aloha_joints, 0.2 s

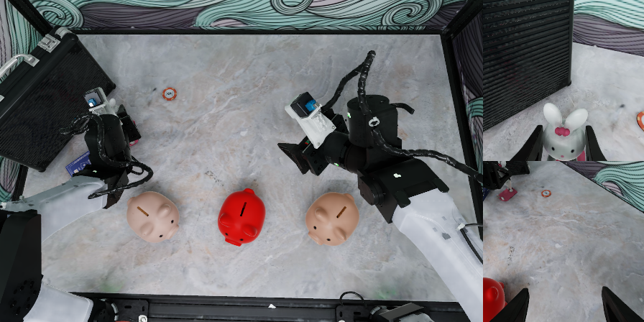R joints 19 87 61 -18 -23 -20, 372 -105 172, 51 59 -63, 75 -66 -1, 71. L joints -7 106 44 34 -29 -14, 461 320 70, 82 37 -43, 41 -91 0, 41. Camera 137 -17 758, 29 3 -96, 2 -100 -2
[-0.129, 1.853, 0.760, 0.585, -0.502, -0.251, 0.42, 0.334, 1.517, 1.069, -0.322, -0.404, -0.340, 0.72]

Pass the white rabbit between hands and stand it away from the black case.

[-0.137, 1.827, 0.760, 0.548, -0.508, -0.257, 0.35, 0.327, 1.517, 1.083, -0.282, -0.446, -0.344, 0.72]
